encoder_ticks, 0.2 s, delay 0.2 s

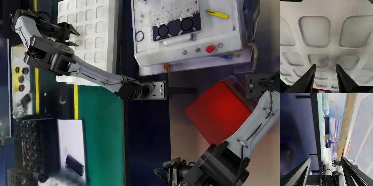R joints 142 144 62 82 51 -90, -319 165 48, -2 100 -1, -1 1 100, 76. L joints 49 124 115 -85 -2 -36, 261 556 131, -7 -3 -100, 99 -10 -7, 52. Camera -16 -183 739, 1 54 -84, -3 -84 -54
3665,3692,2755,2978,2629,1018,76,2603,3461,3358,1078,2026,1640,52

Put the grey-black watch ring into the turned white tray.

3665,3692,2755,2978,2629,1018,76,2523,3285,3206,1086,2053,1809,64
